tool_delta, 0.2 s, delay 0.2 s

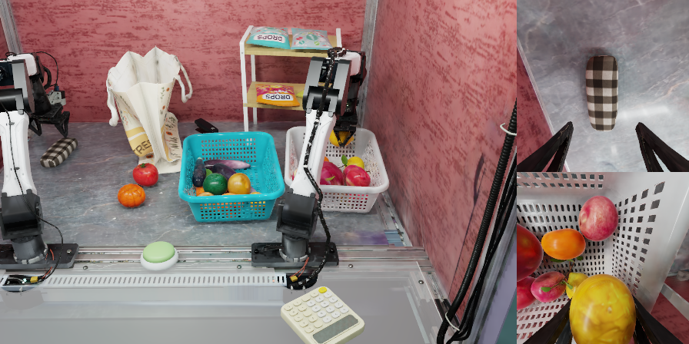R 252 657 1289, 0 99 11, 9 -11 99, 63. L -636 667 1336, 4 98 22, 99 -1 -16, 84. Camera 761, 0 52 86, 100 0 0

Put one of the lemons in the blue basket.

R502493488501501500494 L500500500500500500501
